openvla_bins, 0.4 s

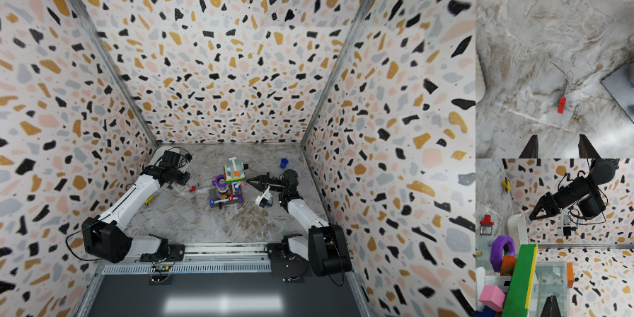R 53 107 737, -99 -13 10, 0 -65 -76, 0. L -279 96 833, 10 16 98, 91 39 -16, 36. Camera 898, 1 -64 -77

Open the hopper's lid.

124 127 129 128 129 128 0 85 140 137 112 108 153 92
